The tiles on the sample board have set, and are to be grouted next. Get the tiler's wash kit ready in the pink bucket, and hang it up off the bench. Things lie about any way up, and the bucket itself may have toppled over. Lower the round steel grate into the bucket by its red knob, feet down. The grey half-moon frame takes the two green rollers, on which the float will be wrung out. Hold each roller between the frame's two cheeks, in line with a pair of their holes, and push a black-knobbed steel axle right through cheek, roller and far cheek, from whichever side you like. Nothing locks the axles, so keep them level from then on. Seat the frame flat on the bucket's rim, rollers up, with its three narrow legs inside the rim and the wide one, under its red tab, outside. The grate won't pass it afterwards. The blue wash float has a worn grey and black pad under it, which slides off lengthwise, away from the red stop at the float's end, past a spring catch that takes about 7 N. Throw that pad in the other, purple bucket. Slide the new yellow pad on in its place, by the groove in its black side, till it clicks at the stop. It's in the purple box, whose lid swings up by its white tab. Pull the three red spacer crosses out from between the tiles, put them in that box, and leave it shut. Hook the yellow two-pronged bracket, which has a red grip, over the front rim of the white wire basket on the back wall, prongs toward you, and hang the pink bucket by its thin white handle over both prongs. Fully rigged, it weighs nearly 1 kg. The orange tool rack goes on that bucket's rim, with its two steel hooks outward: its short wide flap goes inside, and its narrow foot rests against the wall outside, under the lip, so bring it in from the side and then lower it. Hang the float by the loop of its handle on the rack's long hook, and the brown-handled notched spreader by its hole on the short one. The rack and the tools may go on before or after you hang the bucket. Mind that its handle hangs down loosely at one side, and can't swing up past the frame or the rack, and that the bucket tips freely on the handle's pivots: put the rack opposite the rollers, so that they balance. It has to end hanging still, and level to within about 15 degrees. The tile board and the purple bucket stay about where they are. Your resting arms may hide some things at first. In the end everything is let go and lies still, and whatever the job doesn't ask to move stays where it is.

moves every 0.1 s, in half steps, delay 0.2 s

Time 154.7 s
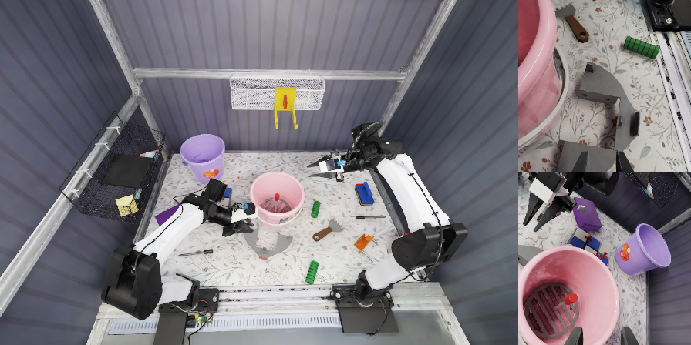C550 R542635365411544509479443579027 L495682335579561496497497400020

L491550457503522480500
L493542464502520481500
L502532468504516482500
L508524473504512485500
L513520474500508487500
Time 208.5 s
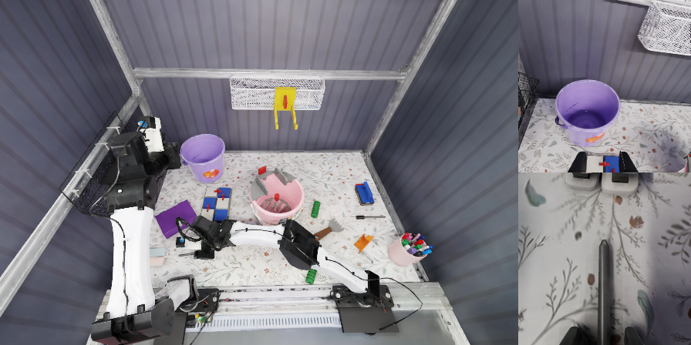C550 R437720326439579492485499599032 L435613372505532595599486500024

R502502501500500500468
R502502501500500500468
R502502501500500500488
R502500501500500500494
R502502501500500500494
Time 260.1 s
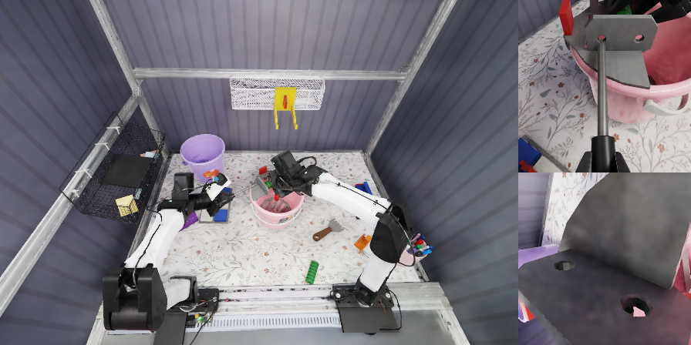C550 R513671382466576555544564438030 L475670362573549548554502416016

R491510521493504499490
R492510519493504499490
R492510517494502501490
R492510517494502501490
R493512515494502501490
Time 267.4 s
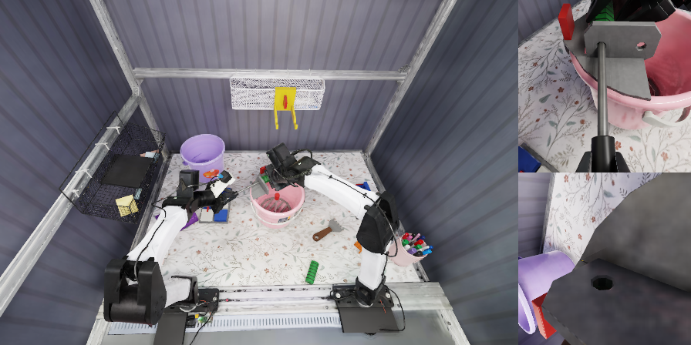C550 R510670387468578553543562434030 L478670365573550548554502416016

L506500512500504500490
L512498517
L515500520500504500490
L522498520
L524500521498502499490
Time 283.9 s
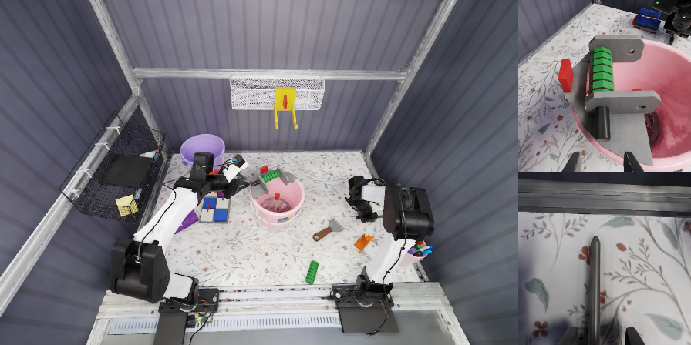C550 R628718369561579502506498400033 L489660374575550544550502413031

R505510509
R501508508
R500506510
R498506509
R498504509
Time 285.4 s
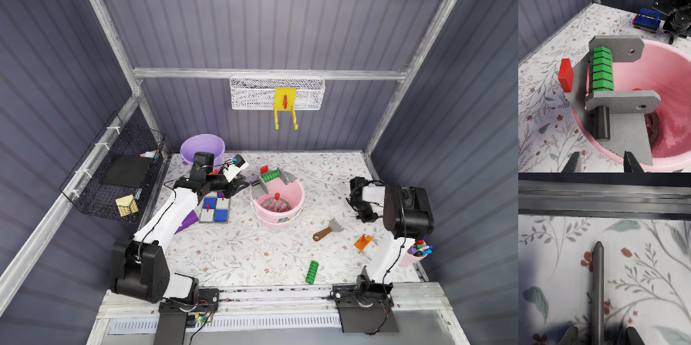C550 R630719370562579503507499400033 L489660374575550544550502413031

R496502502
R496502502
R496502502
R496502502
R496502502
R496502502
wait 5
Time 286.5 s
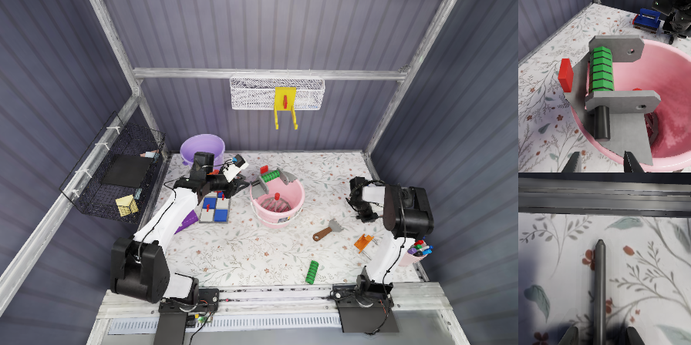C550 R630720370561579503507499400033 L489660374575550544550502413031

R500500500500500500467 L508494496496500499523
R500500500500500500467 L517488495492500497523
R502484504501500498488 L528474494482500491512
R502470507504500498494 L539458495470500487500
R501448508506500499494 L555444495461500482500
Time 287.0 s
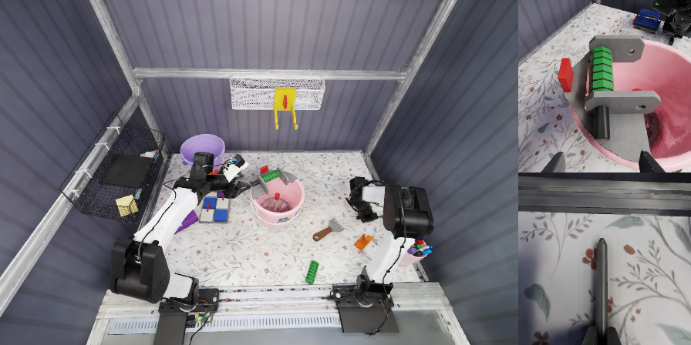C550 R629720370561580503507499400008 L490660373575550544551500414053

R500428510506500499494 L561446490449500478500
R492402514513498500494 L565454482442500477500
R483388515520498500494 L564456479437500476500
R465388508529496505494 L564454479437500476500
R449392506538496510494 L564454479434500477500
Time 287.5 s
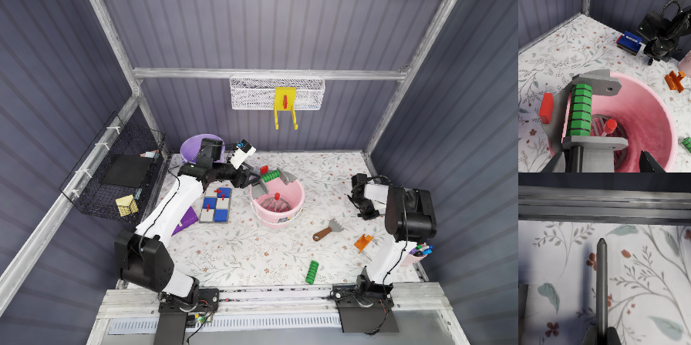C550 R629713370560580504507500400008 L499647374580548536550479416053

R435396508546496513494 L564454479434500477500
R431404504549496515494 L564454479434502477500
R429410503549498518494 L564454479434502477500
R429410506552498518494 L566452481434502477500
R430406509554498519494 L566450481437502476500
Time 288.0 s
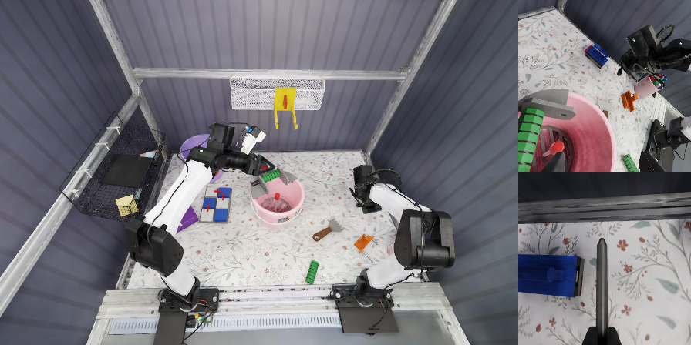C550 R619694372554580526511525404008 L511635372587544522545446428053

R430404509556498519494 L568446482440502476500
R431402510558498520494 L565444485440502476500
R431400510558500520494 L567442489442502477500
R436402511557500522494 L562448493446502478500
R440402512555500520494 L557452492452502480500
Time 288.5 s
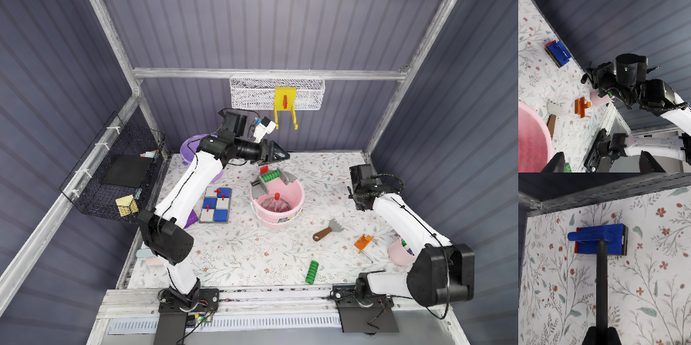C550 R603676372543572555510557418008 L524622370594533508533418453053

R459416511547504514494 L545466495461502485500
R461412510550504514494 L541468496468502485500
R461406510552506515494 L538470500471504488500
R467410510547506514494 L534474499476504489500
R465404508550506514494 L531480499482504491500
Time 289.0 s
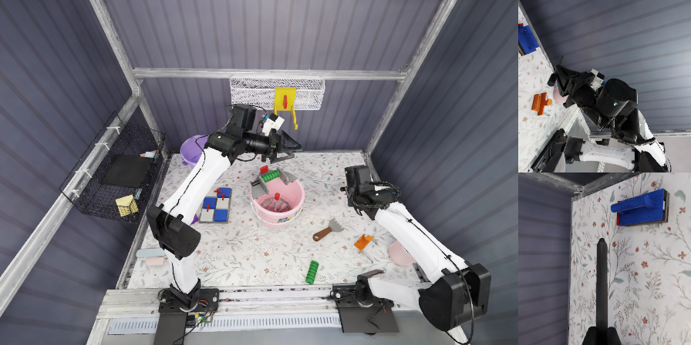C550 R592664373534561572506575434008 L531615369597525503525407473053

R463398509553506516494 L524488499485504493500
R465402508549504515494 L523492500489504494500
R465394506552506518494 L519496502492504497500
R464390507556506519494 L517502501494504498500
R468398505552504518494 L516504500
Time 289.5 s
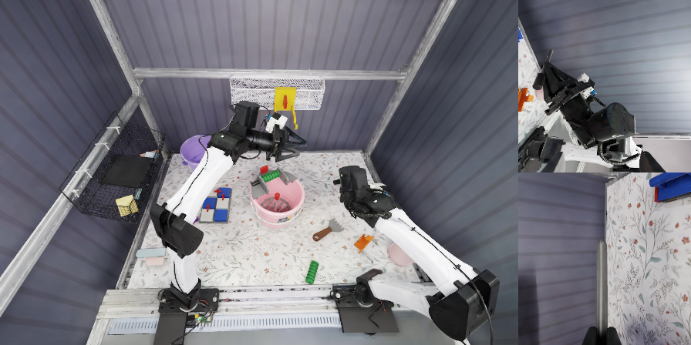C550 R583654374529547584502587450008 L533611368598521501521404482053

R466390504555506520494 L514504501
R466390501554506522494 L514506501
R470404499548504520494 L514506501
R470400499550504521494 L514506501
R467398500551504522494 L514506501
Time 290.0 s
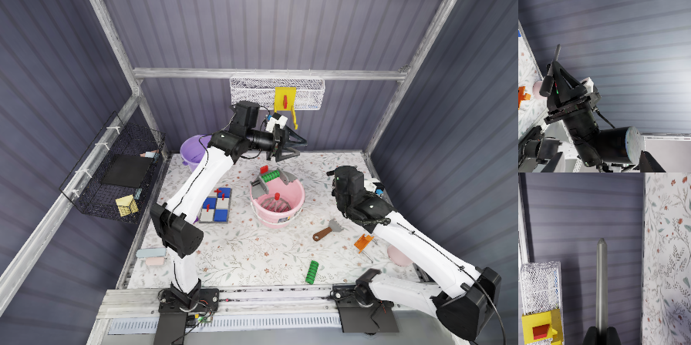C550 R573641376523527593497596473008 L534611368598521500521404483053

R468408498545502517494 L514506501
R471414498542502518494 L514506501
R477422497539504515494 L513506503
R478426496536502516494 L510504503
R484434495530502513494 L510504503
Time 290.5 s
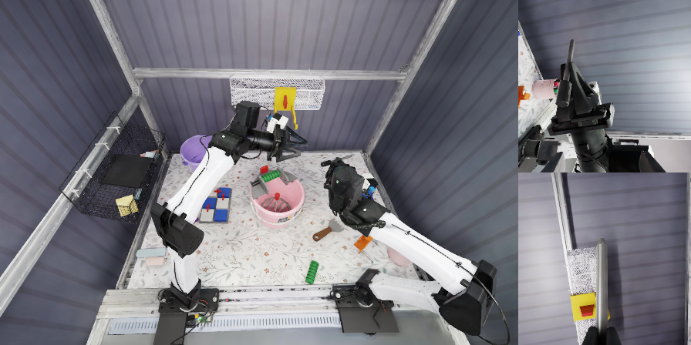C550 R566630376521510597489599492008 L534612368598521500521404483053

R489440491527502511494 L510502503
R490446490525500510494 L510502503
R490450490523500510494 L510502503
R492454491519500508494 L509502502
R491456493518500509494 L510500500
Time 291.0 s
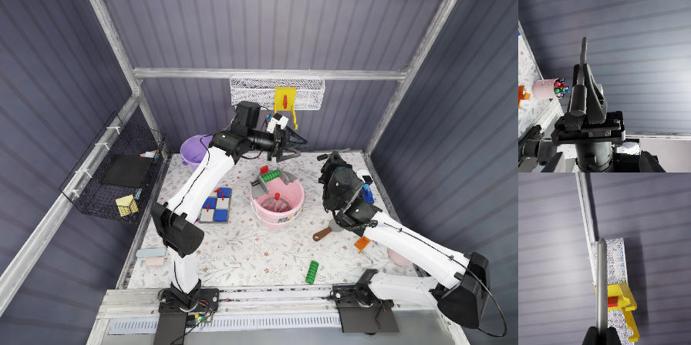C550 R562623377521498598484599505008 L534612368598521500521404483053

R493460492517498508494 L507500501
R495460491517498508494 L507500501
R495460491517498508494 L506500502
R495464491513498505493 L506500502
R496470492511498506493 L506500502
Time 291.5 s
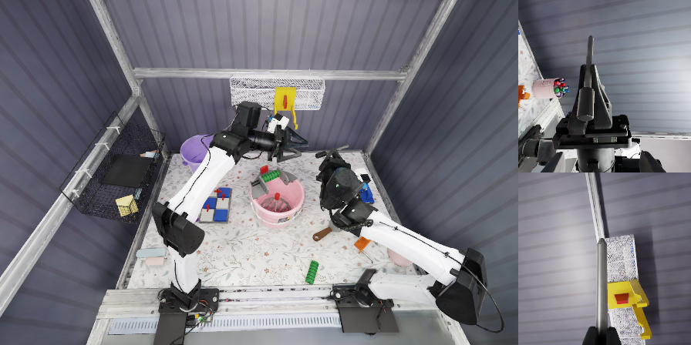C550 R560620377522493597482598511008 L535612368598521499521404483053

R499474492509498505493 L506500502
R500474490509498505493 L504500501
R499474492509498505493 L504498501
R499474492509498505493 L504498501
R499476492509498505493 L504498501
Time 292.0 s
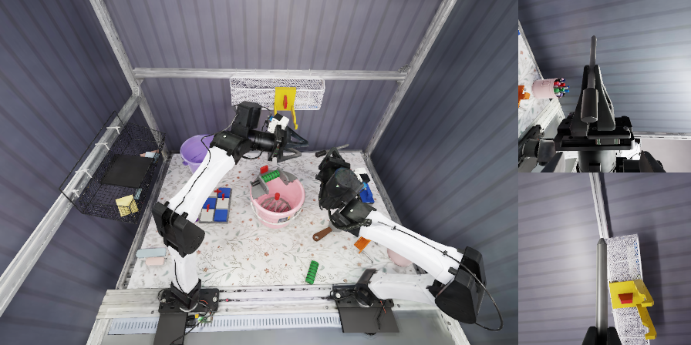C550 R560620377522492597482598512008 L535612368598521499521404483053

R499476492508498503493 L504500501
R499478492508498503493 L504500501
R499478492506498505493 L504500501
R499478492506498505493 L504500501
R499478492506498505493 L504500501
R499478492506498505493 L504500501
R499478492506498505493 L504500501
R497478490506496505493 L504500501
R497478490506496505493
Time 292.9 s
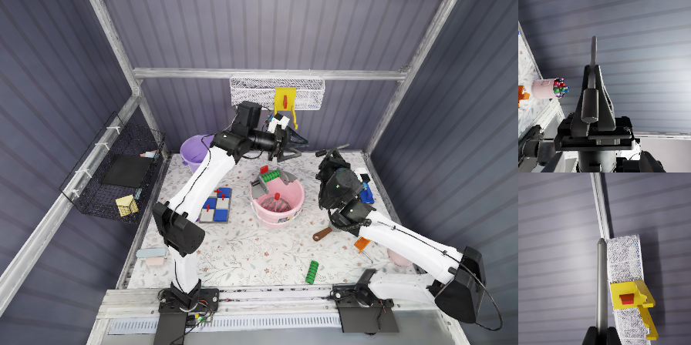C550 R560619377523492597482598512008 L535612368598521499520404483053

R499478492508496503493
R499478492508496503493
R499478492506496505493
R499478492506496505493
R499478492508496503493
R499478492506496505493
R499476492508496506493
R499478492506496505493
R499476492506496505493
R499478492506496505493
R499476492508496506493
R499476492508496506493
R499476492508496506493
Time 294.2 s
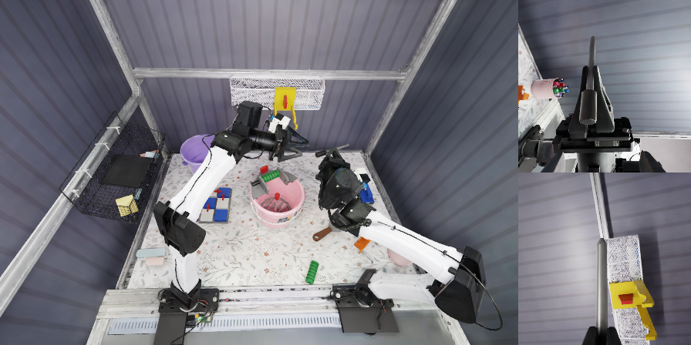C550 R560620377522492597483598512008 L535612368598521499520404483053

R499476492508496506493
R499476492508496506493
R499476492508496506493
R499476492508496506493
R499478492506498505493
R501480493506498502493
R502484494
R502486497
R502490497
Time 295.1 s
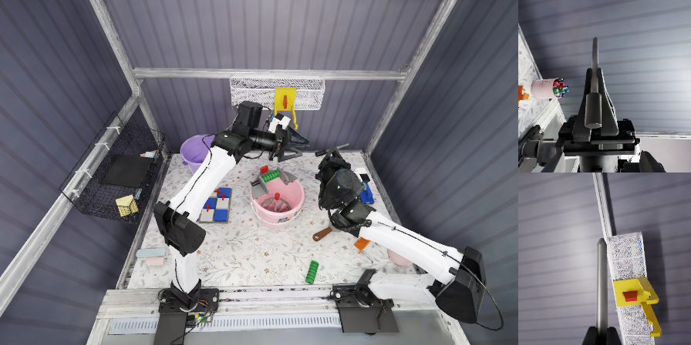C550 R560618376522490597481597514008 L535612368598521499520404483053

R502490497
R501492498
R501492498
R502492497
R502492497
R502492497
R501492498
R501492498
R501494498
R501494498
R501494498
R501494498
R501494498 L506502499
R501494498 L510502500
R501496498 L523506500
L533510503500502500500
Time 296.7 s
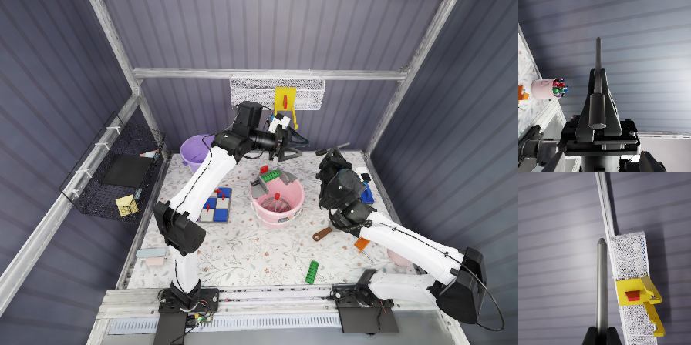C550 R560617376521489597481597515008 L536612368598521498520404483053

L541512506
L541512509
L528508509
L523504510
L520502510
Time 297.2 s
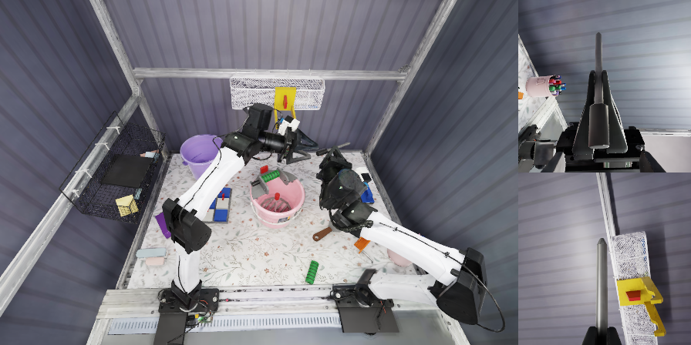C550 R560617376521489597481597515008 L543614367598520494519403483053

L517502511
L517506511
L517506511
L516506512
L515504510
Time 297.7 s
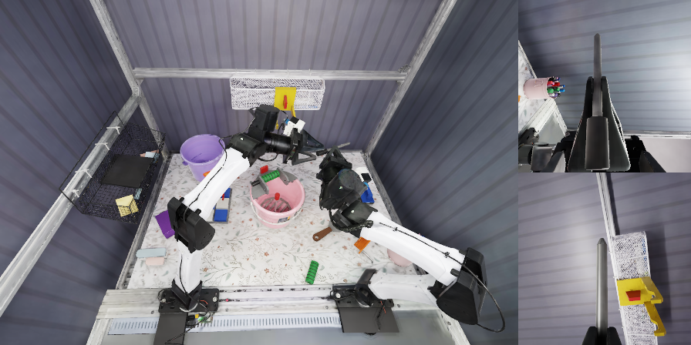C550 R560617376521489597481597515008 L547615367598520494519403483053

L515504510
L513504510
L510504510
L504504511
L501502511
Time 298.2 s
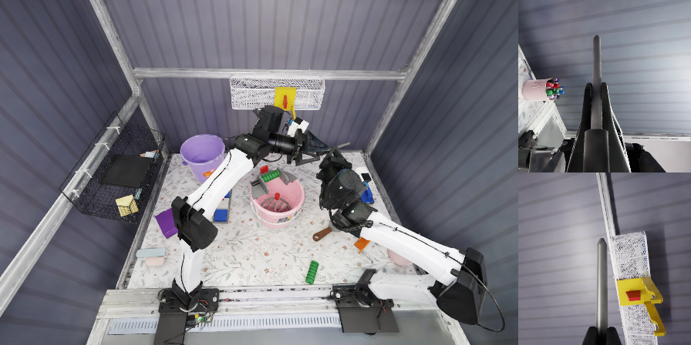C550 R560617376521489597481597515008 L550615367598520495519403483053

L500502510
L500502510
L500502510
L500504510
L500502510
L500504510
L500504510
L500504510
L500504510
L500504510
L501502508
L501502506
L501502506
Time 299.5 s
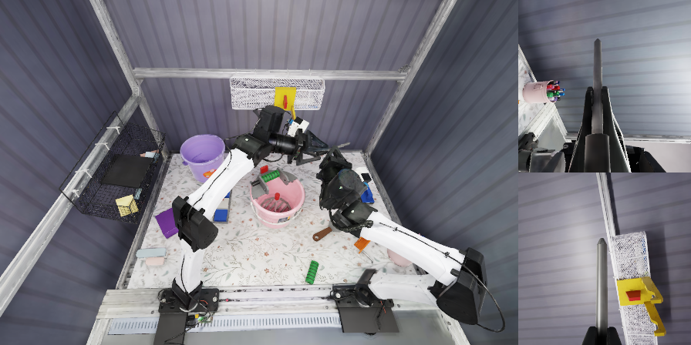C550 R560617376521489597481597515008 L550615368598520496519403482053

L500502503
hold
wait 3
L500502503500500500460
L500502503500500500460
L499502502500500500465
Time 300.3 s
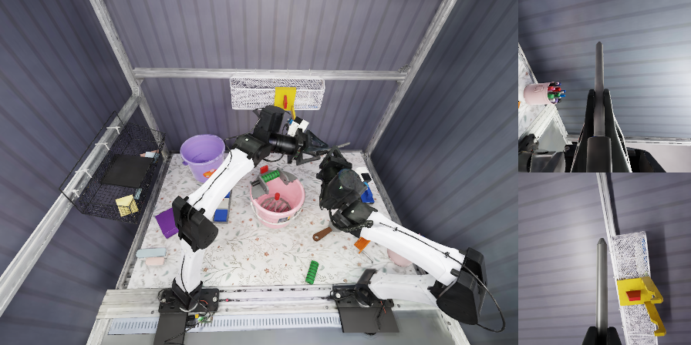C550 R560617376521489597481597515008 L550615368598521497520404482044

L499500502500500500484
L500500500500500500485
L499500502500500500485
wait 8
R499502502500500500520
R499502502500500500520
R499502502500500500516
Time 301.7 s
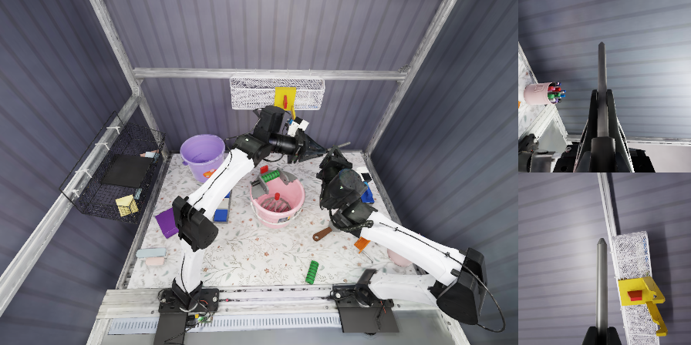C550 R560616375521489597481597516009 L550615368598521497520404483016

hold
L497494498
L498494496
L500496497
L497496498
L497494498
L498496499
L500496497
L497496498
L498496499
L497496498
L498496496
L497496498
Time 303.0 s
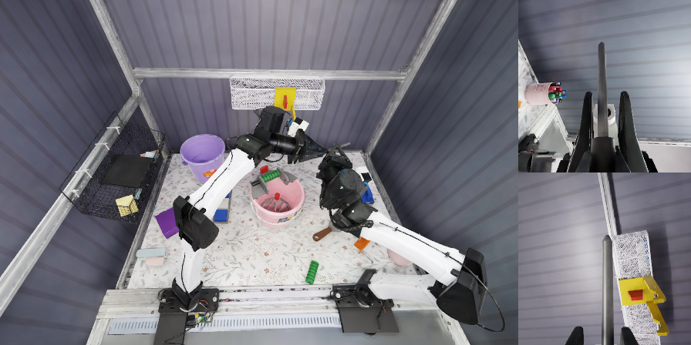C550 R560616376521489597480597516026 L551616369598521497520404483016

L497494498
L498496499
L498496496
R501500493 L485484493506500499490
R501500486 L470472489511500499490
R496502469 L452474483522500504490
R496504453 L437472476529500508490
R498508440 L415468469539500512490
R502508436 L400464462546500516490
R504514440496504499528 L395472459551500519490
R506518444492502497528 L394484460551500522490
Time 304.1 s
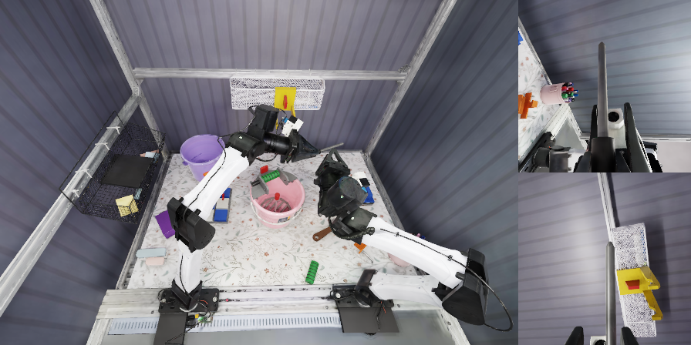C550 R556617369518488598480597515026 L543616368596526499525407473016

R511526453486500492514 L398496461550500524490
R511538460480496487500 L399510464549500525490
R509550466474490482500 L400524465545500527490
R503560470470486479500 L402530466545502527490
R502566468467484477500 L403536468546502526490
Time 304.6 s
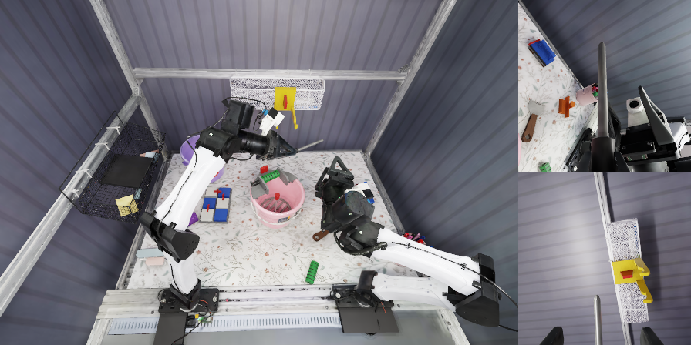C550 R556619359514492599481598510054 L525612363593536510536423447016

R500566467466480476500 L406540467546502526490
R500550474474484482500 L431530471536504518490
R502552471474482482500 L436532475539504518490
R502556468472480481500 L435540479542504518490
R502544471475484483500 L442538483536502516490
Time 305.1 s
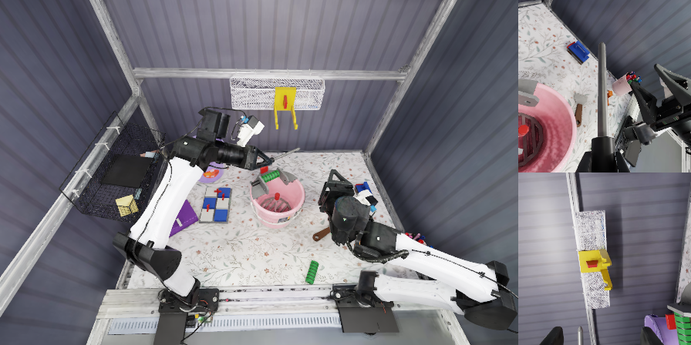C550 R555630354502510600495599490054 L507619359587545521546445430016

R505542471474484485500 L444534484537502514490
R505544468474484485500 L446538485540504514490
R506546467474484485500 L446548485536502513490
R507548465474482485500 L446554485536502513490
R509546466472482483500 L450556486537504514490
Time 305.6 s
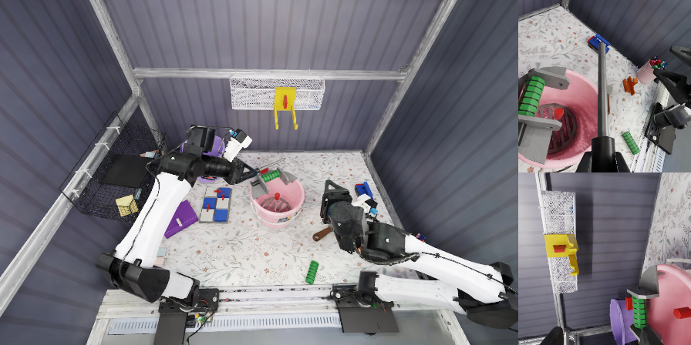C550 R554637349493524597507597476054 L497629357582550528550461423016

R509544466474482485500 L451556487536504513490
R507544465472482483500 L453560489536504513490
R508546463472482483500 L455562490534504512490
R509542466475482483500 L460560489533504510490
R508546463474482482500 L463560489531506509490
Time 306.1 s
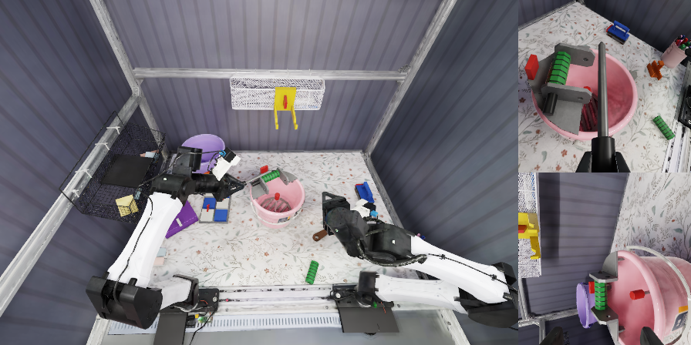C550 R553647344485541590521590462054 L486643355578551536553477418016

R508548461471480482500 L466562488531506509490
R510540465475482483500 L473550489527506508490
R510546462472480481500 L479546488523508506490
R509552459469478478500 L481544488525508504490
R510560455464474474500 L484540485519508502490
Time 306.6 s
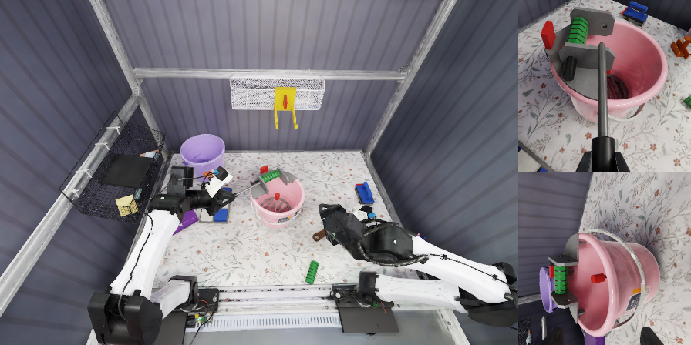C550 R553656338480557579535580451054 L478657354573552543555492417016

R510564452462472470500 L491532483514508501490
R511568450462470470500 L500510487511508499490
R511568450461470469500 L503502487508508496490
R511572450461470469500 L505498487507506495490
R512574449460470466500 L507498485504506495490
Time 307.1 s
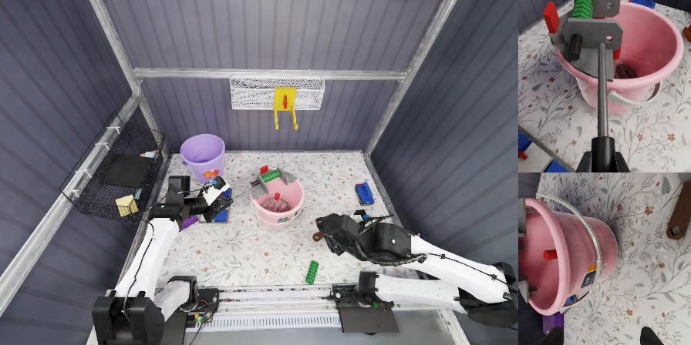C550 R552666330475575561553563444054 L474664353572552546554500416016

R515576448460470466500 L507500485504506495490
R518578445460470466500 L505500484501506496490
R519578446459470468500 L505500484501506496490
R520572445461470469500 L505500484501506496490
R521568448462470470500 L505500484499504494490
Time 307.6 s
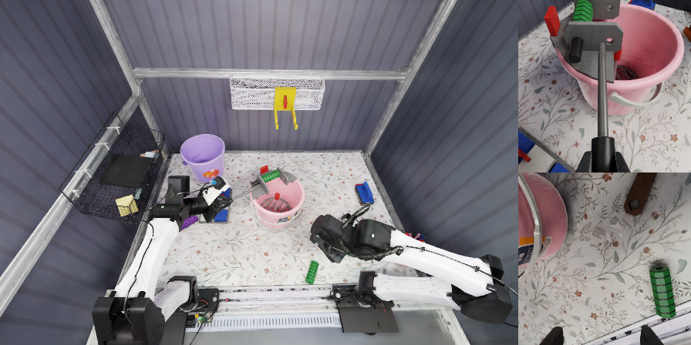C550 R551679322481591536573538443054 L474664353572551547554502416016

R521566448462470470500 L505500484499504494490
R521562450465474473500 L505500484499504494490
R522558456467476474500 L505500484499504494490
R522540466478484480500 L505500484499504494490
R521536473482486484500 L505500484499504494490
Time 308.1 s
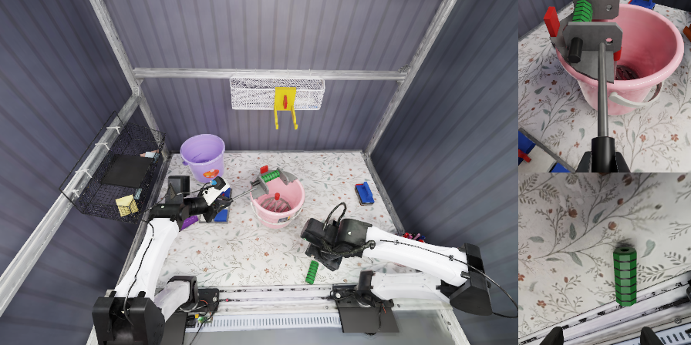C550 R551691313491599512587513452054 L474664353572551547554502416016

R520534480487490487500 L505502487499504494490
R519538482490492487500 L505502491
R521534486491494488500 L502502494
R517528491495498491500
R518524494496498492500
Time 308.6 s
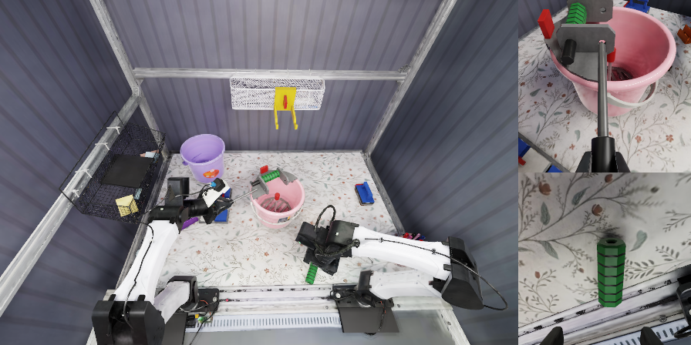C550 R551698310497600501591503459054 L475664352574549546552501415016

R518524494499500492500
R519522495499500492500
R519520495499500492500
R521520496499502492500
R521516496499500492500
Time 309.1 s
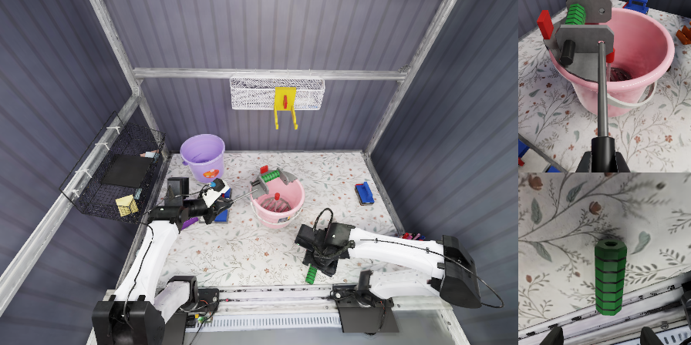C550 R551701309496600500591503460054 L475664351574549546552501415016

R522512494497500490500
R519508495497500490500
R521508493497500490500
R522506494497502490500
R522506494499502492500
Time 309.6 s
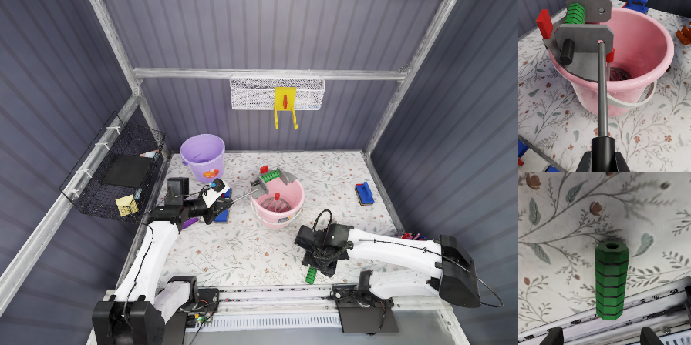C550 R551703309496600500592504460054 L475664351574549546552501415016

R522506494499502492500
R522506494499502492500
R522506494499502492500
R522506494497502490500
R521504496499502492500
R519502495499502492500
R519502495499502492500
R519502495499502492500
R519502495499502492500
R521502496499502492500
R518502496501502493500
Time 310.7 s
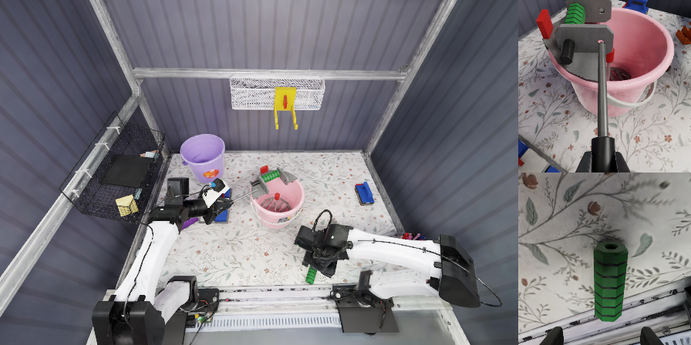C550 R551703309497600500592503460054 L475664351574549546552501415016

R514502498
R510502500
R509500502
R509500502
R509500502
R509500502
R509500502
R509500502
R506500502
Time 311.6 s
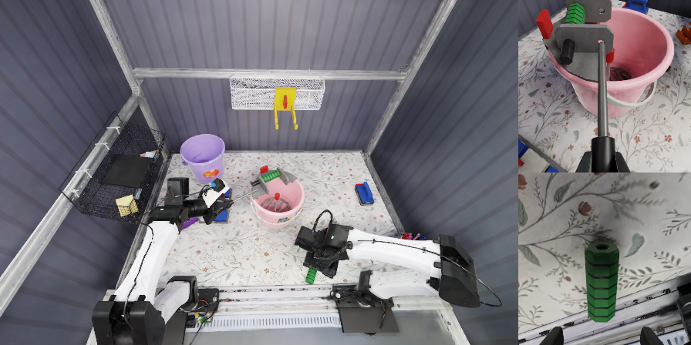C550 R553703309499600499591500459054 L475664351574549546552501415016

R504500501
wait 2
R500506500
R499514502
R493530502
R486542505
